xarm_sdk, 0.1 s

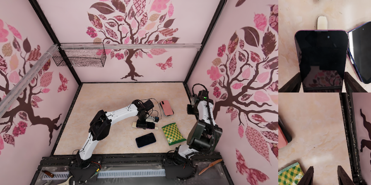R 292 -456 131, 26 -12 -96, -21 -98 6, 39. L 242 -101 63, -5 -23 -97, -98 19 1, 70. Camera -127 -41 893, 64 -2 -77, -3 -100 0
right.set_servo_cartesian([292.0, -456.1, 130.7, 176.4, -16.1, -11.3])
right.set_gripper_position(355)
left.set_servo_cartesian([242.2, -101.4, 63.3, 179.6, -13.8, -101.0])
left.set_gripper_position(641)

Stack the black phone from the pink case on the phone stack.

right.set_servo_cartesian([259.3, -469.8, 122.7, 176.5, -14.1, -14.3])
right.set_gripper_position(358)
left.set_servo_cartesian([241.2, -100.2, 61.3, 179.5, -13.5, -100.9])
left.set_gripper_position(581)
